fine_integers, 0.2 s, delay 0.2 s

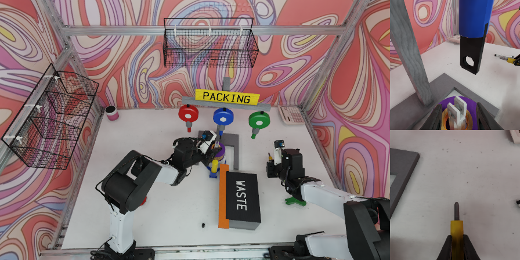R 345 -273 78, 76 1 -64, 4 -100 4, 13. L 396 -35 130, 56 -80 -21, -82 -57 1, 39. Camera -114 67 872, 63 -1 -78, -2 -100 0
34451,-27302,7811,28291,913,13160,1318,39552,-3455,13037,18374,-9491,14824,3880

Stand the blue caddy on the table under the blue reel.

34069,-23478,11471,24990,7955,15432,0,37832,-73,15560,17779,-9354,15216,4010
